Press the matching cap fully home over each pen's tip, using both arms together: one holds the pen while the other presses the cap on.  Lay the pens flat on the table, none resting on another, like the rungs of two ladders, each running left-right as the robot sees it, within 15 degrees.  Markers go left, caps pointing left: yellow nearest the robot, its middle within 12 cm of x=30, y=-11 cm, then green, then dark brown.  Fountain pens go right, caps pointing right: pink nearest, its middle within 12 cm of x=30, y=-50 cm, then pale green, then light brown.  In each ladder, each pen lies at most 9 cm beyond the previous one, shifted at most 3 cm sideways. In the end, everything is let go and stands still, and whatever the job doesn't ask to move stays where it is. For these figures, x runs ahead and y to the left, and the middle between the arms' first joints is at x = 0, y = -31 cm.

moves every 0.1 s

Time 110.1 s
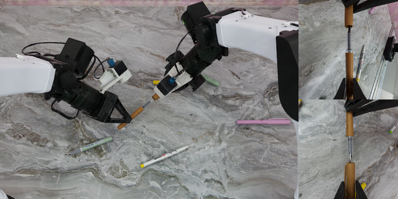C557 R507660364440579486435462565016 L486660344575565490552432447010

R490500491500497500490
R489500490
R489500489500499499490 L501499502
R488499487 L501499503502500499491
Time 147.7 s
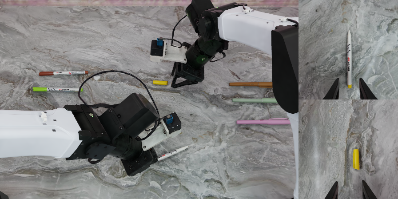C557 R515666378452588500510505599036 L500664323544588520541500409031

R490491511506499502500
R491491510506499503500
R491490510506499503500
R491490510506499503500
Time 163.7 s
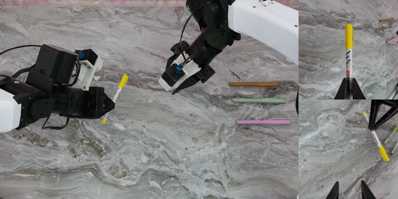C557 R510643356442579480433468567033 L476650349556574538583452472009

R490489512504505505500 L468514510495461510492
R490489512504505505500 L466514510495460510492
R491490512504504505500 L465513509495460510492
R492492510503503504500 L464512508495460510492
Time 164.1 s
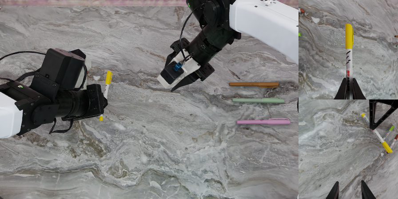C557 R509642357441579483435465567033 L471651351538578550591458496009

R493494507502502503500 L463510508495460510492
R495496504501501503500 L464507510496460510492
R496497501 L464506511496460510492
R498498499 L464507509495460511492
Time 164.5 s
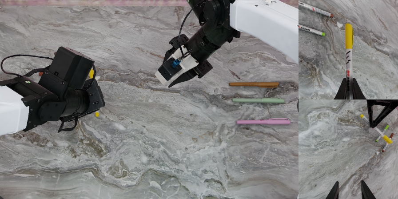C557 R508640359439578486437463568033 L465652354518581555591464523009

R499499498 L462510506495460511492
L462511504495461511492
L461514503495461511492
L461514502494461512492
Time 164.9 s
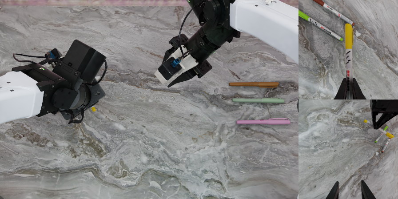C557 R507640359438577485437462568033 L460654358498585553582472549009

L461515501494461512492
L460516500494461512492
L460517498494462512492
L457517497494462513492
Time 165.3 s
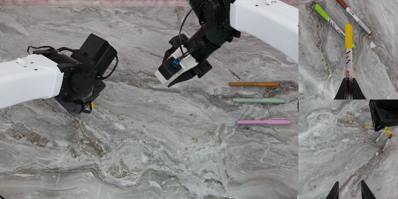C557 R507640359438577486437462568033 L455658361480588543567480572009

L458516496494462513492
L458516495493463513492
L458514494492463513492
L458513492491464513492
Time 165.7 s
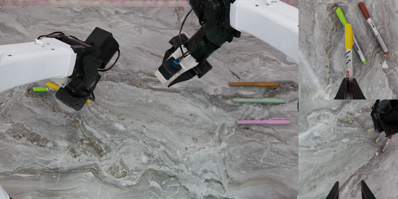C557 R507640359438577486437462568033 L449663365467590529543487589009

L461512489491464513492
L463512486490465513492
L468514482490470512492
L472516480490475512492
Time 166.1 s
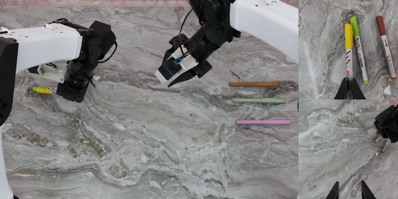C557 R507640359438577486437462568033 L444667368459590515518492598009

L477517478491483511492
L481517479493488510492
L482514480494491510492
L482512481495492510492
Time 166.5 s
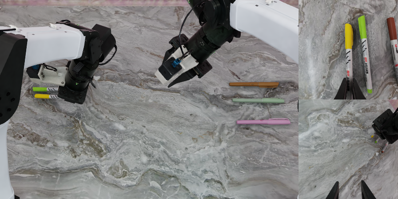C557 R507640359438577485437462568033 L443670368458590510512494599009

L482512480494493510492
L481510479494493510492
L481509478493493510492
L481508478493493510492
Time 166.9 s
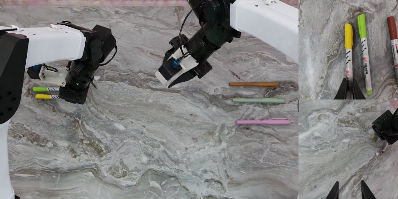C557 R508640359438577485437462568033 L443671368458590511512493599009

L481508478493493510492
L481508478493493510492
L482506479493494510492
L485503483495495508492
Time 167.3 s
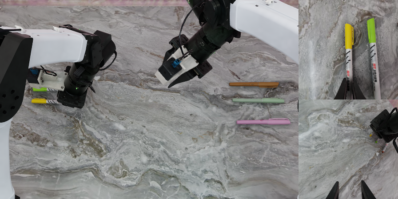C557 R508640359438577485437462568033 L440673365453588506508497600009

L490500488496497505521
L494498494498499503521
L497493498499500502517
L499490500
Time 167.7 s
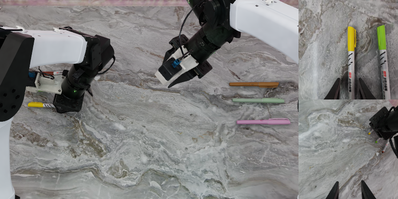C557 R508640359438577485437462568033 L438673362450586502505501600029

L501478502
L502467504
L504458507503501499500
L504454507504501498500
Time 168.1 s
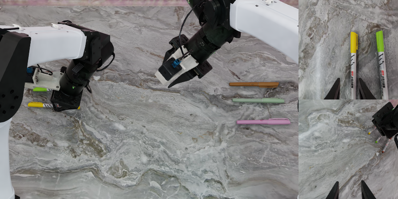C557 R508640359438577485437462568033 L438668361448586499505504600029

L503462506504501498500
L502466504503501498500
L502470503503502498500
L503473505503502498500
